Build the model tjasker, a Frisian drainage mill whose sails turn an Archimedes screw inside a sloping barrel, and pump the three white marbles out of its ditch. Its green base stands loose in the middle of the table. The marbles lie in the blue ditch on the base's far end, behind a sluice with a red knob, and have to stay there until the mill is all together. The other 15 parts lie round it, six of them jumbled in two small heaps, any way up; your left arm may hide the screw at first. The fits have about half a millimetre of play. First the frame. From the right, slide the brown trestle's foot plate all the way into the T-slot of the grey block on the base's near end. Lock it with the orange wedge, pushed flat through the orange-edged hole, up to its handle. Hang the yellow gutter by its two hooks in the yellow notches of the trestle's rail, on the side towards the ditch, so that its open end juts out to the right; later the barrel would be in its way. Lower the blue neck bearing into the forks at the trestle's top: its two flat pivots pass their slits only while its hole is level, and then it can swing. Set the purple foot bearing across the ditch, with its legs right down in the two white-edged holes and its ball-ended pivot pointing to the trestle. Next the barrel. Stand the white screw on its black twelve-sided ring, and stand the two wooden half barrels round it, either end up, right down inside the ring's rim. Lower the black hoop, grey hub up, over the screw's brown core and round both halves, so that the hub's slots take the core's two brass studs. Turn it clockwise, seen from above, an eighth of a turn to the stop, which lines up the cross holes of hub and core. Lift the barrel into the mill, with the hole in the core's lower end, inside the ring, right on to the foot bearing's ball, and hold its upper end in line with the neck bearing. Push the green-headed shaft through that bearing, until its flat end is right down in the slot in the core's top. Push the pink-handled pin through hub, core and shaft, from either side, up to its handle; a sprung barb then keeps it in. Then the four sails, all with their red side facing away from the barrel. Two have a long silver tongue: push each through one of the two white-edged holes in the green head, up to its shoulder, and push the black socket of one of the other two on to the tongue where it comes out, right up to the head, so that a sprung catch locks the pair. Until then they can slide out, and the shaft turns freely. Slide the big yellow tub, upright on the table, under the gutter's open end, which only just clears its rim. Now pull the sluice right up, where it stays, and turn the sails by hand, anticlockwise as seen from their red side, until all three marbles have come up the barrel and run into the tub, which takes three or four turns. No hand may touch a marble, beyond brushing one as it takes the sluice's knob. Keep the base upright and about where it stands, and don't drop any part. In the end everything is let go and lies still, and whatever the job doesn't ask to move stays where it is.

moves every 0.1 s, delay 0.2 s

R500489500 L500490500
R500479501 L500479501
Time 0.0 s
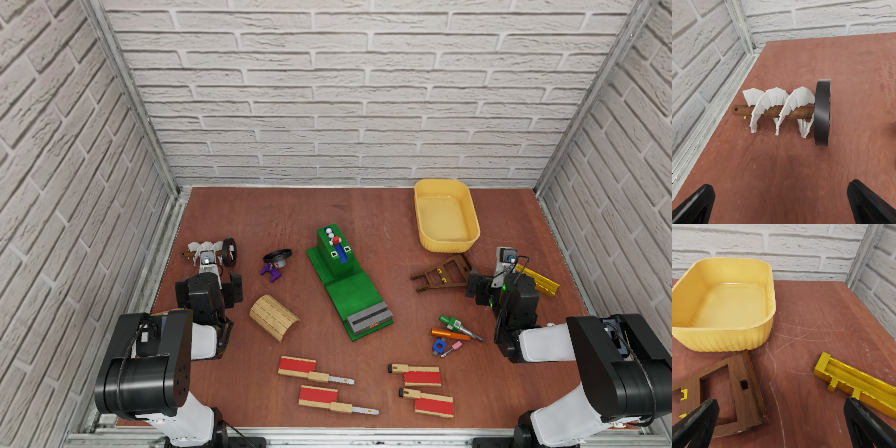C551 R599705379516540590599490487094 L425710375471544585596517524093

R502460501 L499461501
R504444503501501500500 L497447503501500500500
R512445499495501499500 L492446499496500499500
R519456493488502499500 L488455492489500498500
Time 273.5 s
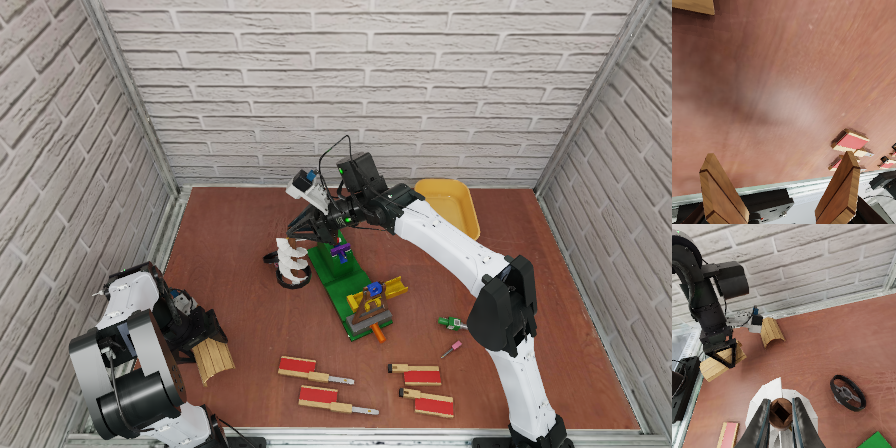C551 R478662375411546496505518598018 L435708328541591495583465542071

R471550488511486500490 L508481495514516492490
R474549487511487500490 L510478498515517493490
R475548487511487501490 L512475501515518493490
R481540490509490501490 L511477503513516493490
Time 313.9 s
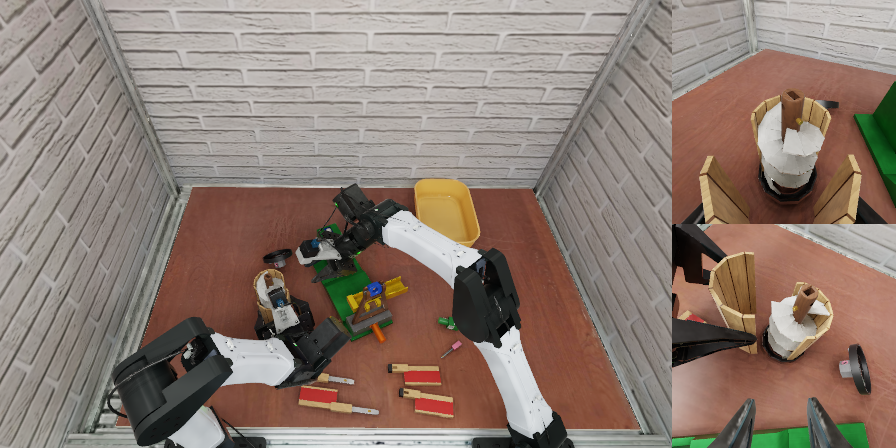C551 R488695371429568483461481590040 L469704353456531584588498547071

hold
L500502504
L500503508
L500505512500499500490
L500506513
L501509514
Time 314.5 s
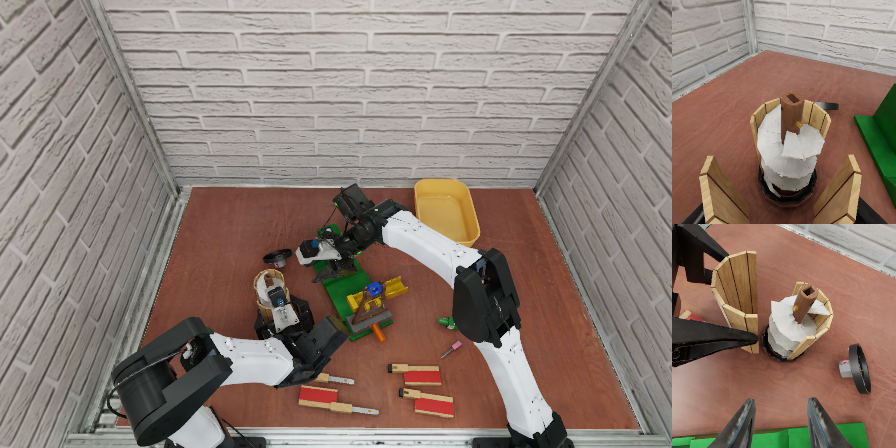C551 R488695371429568483461481590040 L468704354456530585588497547071

L502508514500500500490
L503507511
L502507510
L501506509
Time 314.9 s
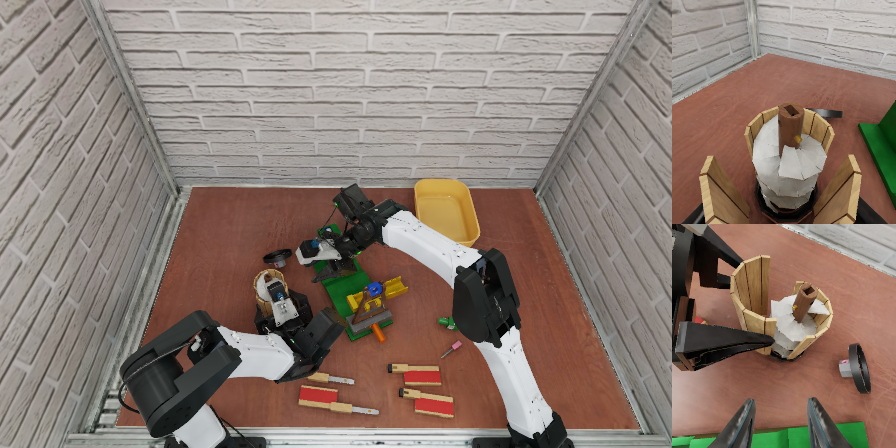C551 R488695371429568484461481590040 L467705358454529584587498549071

L501507508
L501508508497502500490
L500508509497502500490
L500508507497502499490
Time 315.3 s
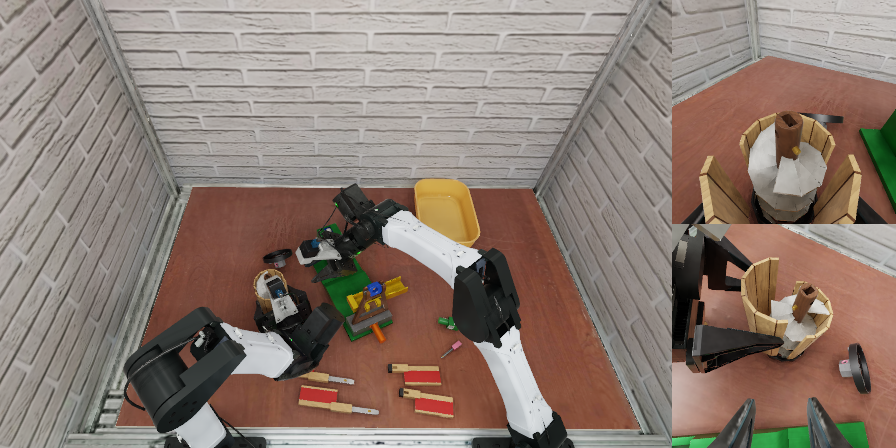C551 R488695371429568484461481590040 L467705360453528584587497549071

L502508505498502499490
L504508503498503499490
L504508503498502499490
L503508502497502499490
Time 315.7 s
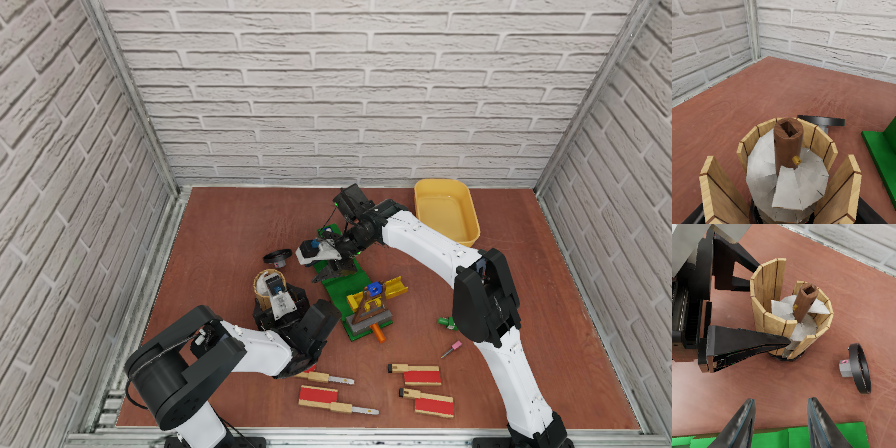C551 R488695371429568484461481590040 L466705361453528584587498549071

L503508503497502499490
L503506502
L502503502
L502501501
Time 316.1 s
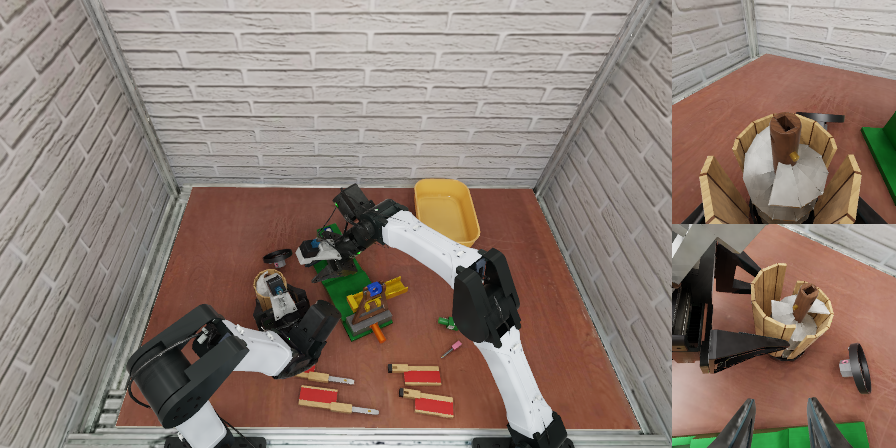C551 R488695371429568483461481590040 L466706361454529584588499548071

hold
hold
hold
hold
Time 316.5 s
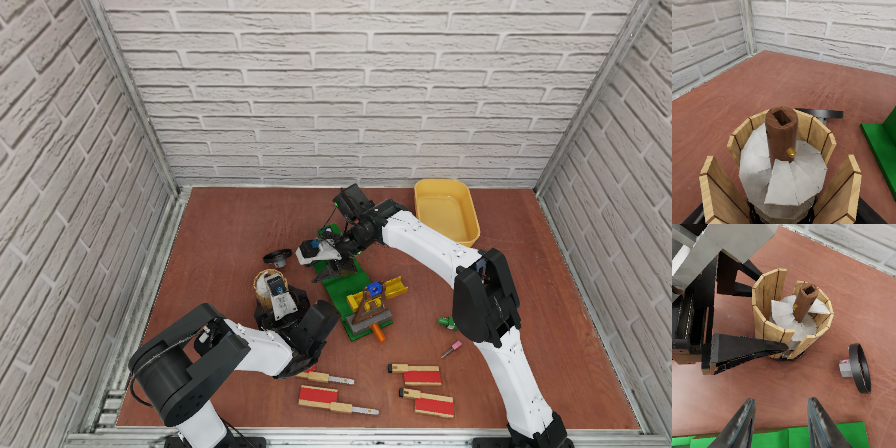C551 R488695371429568484461481590040 L467707362455530584588499547071

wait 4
L499499502501499500490
L499500503502498500490
L498500504
L497499505
L496497505
L496497506
L497498505
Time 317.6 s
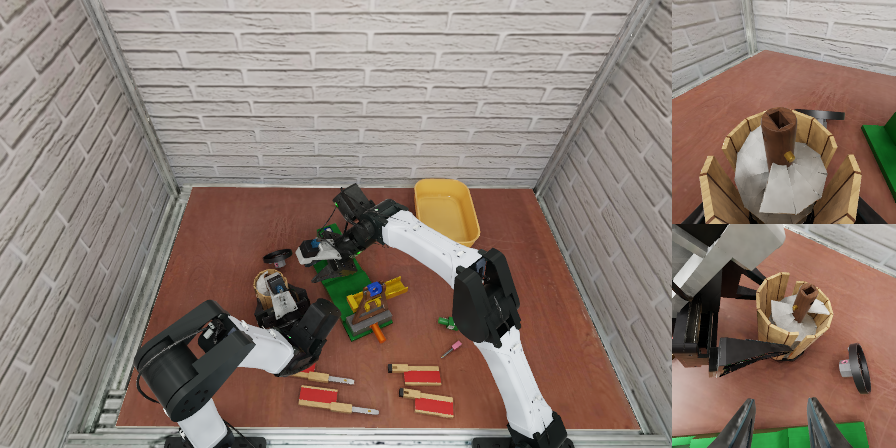C551 R488695371429568484461481590040 L466707363454530584587498549071

L497499504
L499500503
hold
hold
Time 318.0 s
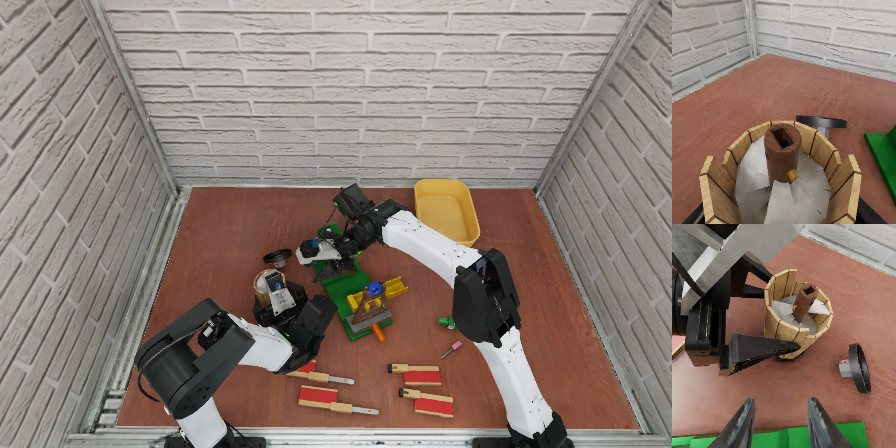C551 R488695371429568484461481590040 L465707365453529583587497550071

hold
hold
L499502500
L498504500500502501490
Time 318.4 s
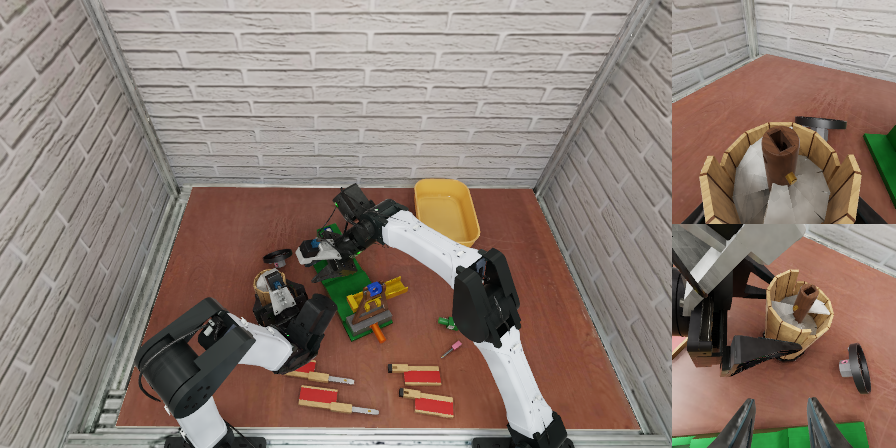C551 R488695371429568484461481590040 L465707365453529584587497549071

L498505499
L498506499
L500505500
L499506500499500499490
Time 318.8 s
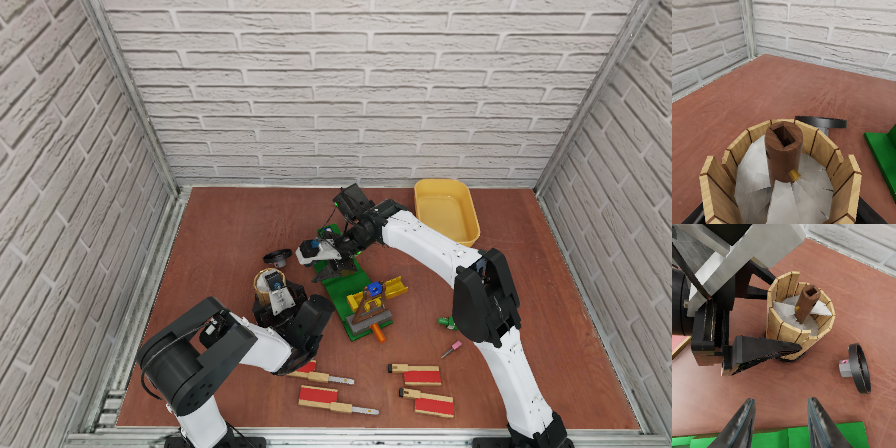C551 R488695371429568484461481590040 L465707365454529584588498548071

L498507499
L498508499
L498509499498500499490
L498511498497500499490
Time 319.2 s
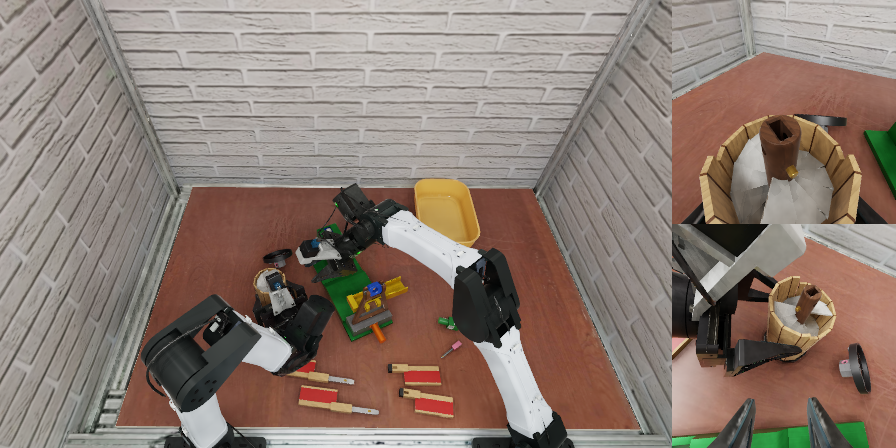C551 R488695371429568484461481590040 L465709366455529584588498548071

L498508498
L499509497497501500490
L498509497497501500490
L498510496496501501490
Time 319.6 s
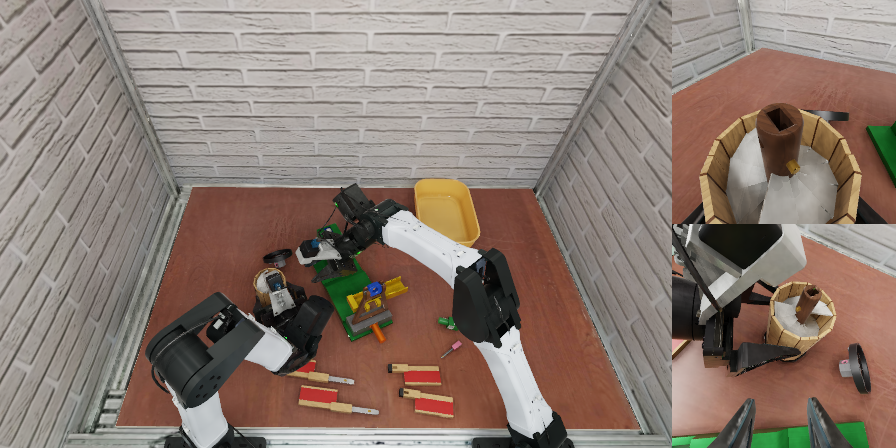C551 R488695371429568484461481590040 L465711366455531584588499547071

L498512495495501501490
L498512495495501501490
L498512495495501501490
L498512495495501501490
L498512495495501501490
L498512495495501501490
L500500500500500500490
hold
